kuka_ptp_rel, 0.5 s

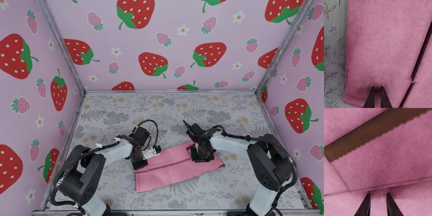R joints 36 103 60 -42 2 33, 264 -123 21, 7 2 -100, 5 -100 -1, 23. L joints -28 93 48 -35 3 39, 251 160 22, 11 -13 -99, -92 -38 -6, 10. Camera -127 62 909, 63 0 -77, -1 -100 0

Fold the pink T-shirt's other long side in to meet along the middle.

R: PTP_REL {A1 -4.09, A2 9.32, A3 13.22, A4 -3.20, A5 -3.13, A6 -23.61}
R: GRIP(22.4)
L: PTP_REL {A1 -11.58, A2 -4.33, A3 -4.19, A4 0.78, A5 -4.01, A6 -30.94}
L: GRIP(10.0)
